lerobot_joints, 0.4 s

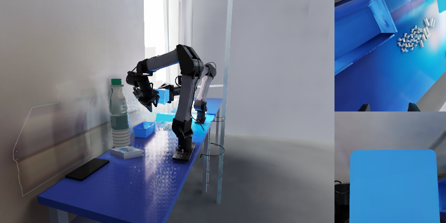R joints 60 66 28 33 19 82, 229 -4 231, 74 66 -10, 3 -19 -98, 77. L joints -19 80 67 -67 34 4, 218 139 171, -5 -57 -82, -42 -73 53, 41. Camera -152 1117 350, 27 -94 -19, -96 -28 0
{"right_j1.pos": 60.4, "right_j2.pos": 66.3, "right_j3.pos": 28.4, "right_j4.pos": 32.8, "right_j5.pos": 18.8, "right_j6.pos": 82.0, "right_grip.pos": 83, "left_j1.pos": -19.3, "left_j2.pos": 79.5, "left_j3.pos": 66.8, "left_j4.pos": -67.0, "left_j5.pos": 34.3, "left_j6.pos": 3.8, "left_grip.pos": 45}

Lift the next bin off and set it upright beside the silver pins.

{"right_j1.pos": 60.5, "right_j2.pos": 67.2, "right_j3.pos": 27.5, "right_j4.pos": 37.7, "right_j5.pos": 20.0, "right_j6.pos": 82.7, "right_grip.pos": 38, "left_j1.pos": -15.7, "left_j2.pos": 65.5, "left_j3.pos": 54.1, "left_j4.pos": -49.6, "left_j5.pos": 53.6, "left_j6.pos": -16.8, "left_grip.pos": 45}
